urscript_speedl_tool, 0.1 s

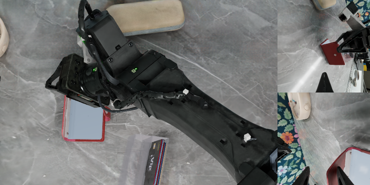R -148 668 255, -75 66 8, 65 75 -9, 48. L -272 640 261, 84 53 12, 53 -74 -41, 0. Camera 752, 0 94 35, 100 0 0

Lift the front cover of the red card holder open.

speedl(in_tool([0.000, 0.000, 0.000, 0.00, 0.00, 0.00]), a=5) # right
rq_move(126) # right
speedl(in_tool([0.000, 0.000, 0.000, 0.00, 0.00, 0.00]), a=5) # left
rq_move(255) # left
